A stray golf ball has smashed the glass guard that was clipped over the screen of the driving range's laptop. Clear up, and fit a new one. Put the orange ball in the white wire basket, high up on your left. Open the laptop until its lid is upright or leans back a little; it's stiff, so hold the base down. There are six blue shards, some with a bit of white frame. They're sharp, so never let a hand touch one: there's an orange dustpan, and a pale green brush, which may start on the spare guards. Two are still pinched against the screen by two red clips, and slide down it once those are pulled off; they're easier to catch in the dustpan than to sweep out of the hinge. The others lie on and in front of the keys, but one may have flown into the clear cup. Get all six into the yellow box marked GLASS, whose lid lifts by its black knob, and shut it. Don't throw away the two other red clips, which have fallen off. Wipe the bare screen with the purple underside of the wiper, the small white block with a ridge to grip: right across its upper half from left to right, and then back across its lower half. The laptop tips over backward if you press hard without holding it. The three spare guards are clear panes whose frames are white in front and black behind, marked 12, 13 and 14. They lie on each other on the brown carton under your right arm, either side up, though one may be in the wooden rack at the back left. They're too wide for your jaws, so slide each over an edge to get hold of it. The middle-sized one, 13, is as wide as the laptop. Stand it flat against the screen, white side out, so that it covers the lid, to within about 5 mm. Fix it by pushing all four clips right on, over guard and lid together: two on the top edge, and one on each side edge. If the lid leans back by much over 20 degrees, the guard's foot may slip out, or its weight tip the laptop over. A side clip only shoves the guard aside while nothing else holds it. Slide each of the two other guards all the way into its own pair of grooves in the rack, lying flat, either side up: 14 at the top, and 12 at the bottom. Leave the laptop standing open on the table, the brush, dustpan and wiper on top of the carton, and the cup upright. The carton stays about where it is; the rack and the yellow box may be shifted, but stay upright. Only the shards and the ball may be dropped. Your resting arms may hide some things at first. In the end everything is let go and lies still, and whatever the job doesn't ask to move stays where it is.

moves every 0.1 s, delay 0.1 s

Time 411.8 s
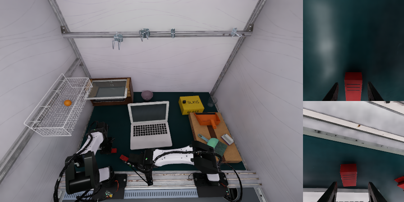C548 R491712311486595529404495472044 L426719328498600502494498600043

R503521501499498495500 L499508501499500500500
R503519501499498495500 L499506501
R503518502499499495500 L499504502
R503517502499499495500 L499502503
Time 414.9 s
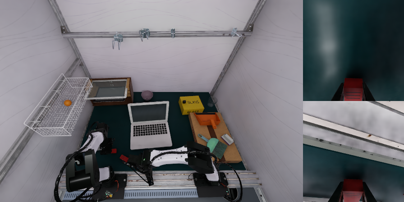C548 R492716312492596528404500472026 L426717328498600500495500600027

R505460518503522514490 L503460521510518508490
R505461526504529519490 L510465526512526510490
R509466530504533520490 L517468528513531512490
R513473531503535520490 L517467530514532513490
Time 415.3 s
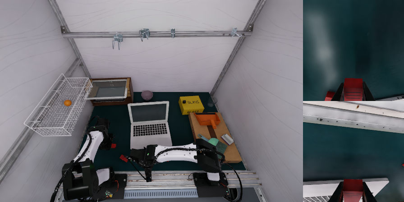C548 R494705318485593532401487494026 L428707335491599514517488598027

R513476529503536521490 L517463534517532514490
R512475529503537522490 L518460538520532514490
R510473529502537524490 L519457542522532515490
R509472530502537525490 L521454544523531515490
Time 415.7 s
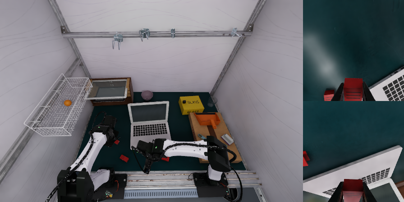C548 R500699325482590540409470527026 L434699342487594532551478583027

R510472530502536525490 L523450547525530516490
R510472530502536525490 L525447549527529516490
R509472530502536526490 L527443551530527517490
R509471531502536527490 L528439553531526517490
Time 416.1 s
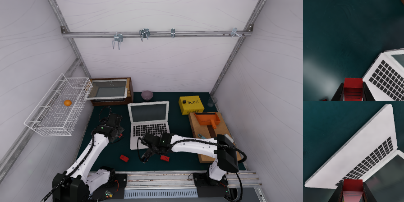C548 R505693333479586547431453555026 L441688353488583554577474558027

R510470532502536528490 L530433555534523518490
R509469532502535528490 L532427556536522518490
R507465534503535530490 L534421557538519518490
R505461535503535531490 L535417557539516518490
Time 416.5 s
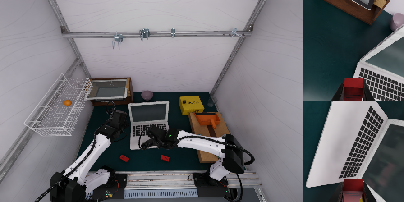C548 R509687342479581555465441573026 L450675367491564577592477530027

R505460536504534532490 L537413557541512518490
R505459536504534533490 L538409555542509518490
R504456538505534534490 L542417553538508517490
R503454539506534534490 L545425550534507515490
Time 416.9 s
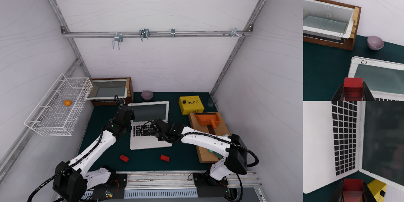C548 R513681351481576562504437578026 L461659382493536593599491511027

R502451540507534535490 L534443544526505510490
R502450541507533536490 L522459538520503505490
R502449541508533536490 L508476529514501502490
R503449542508532536490 L503487523510500500490
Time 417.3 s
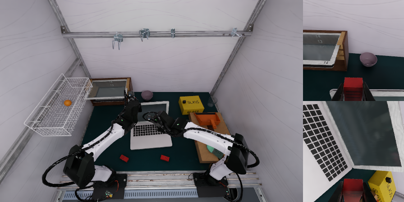C548 R515672362483569570544441568026 L469654394494523597600502506027

R502450542508532536490 L501490515508500498490
R501453543508531536490 L504491509508501497490
R500457544508531536490 L506494504507501497490
R500458544508530536490 L506500502505502497490
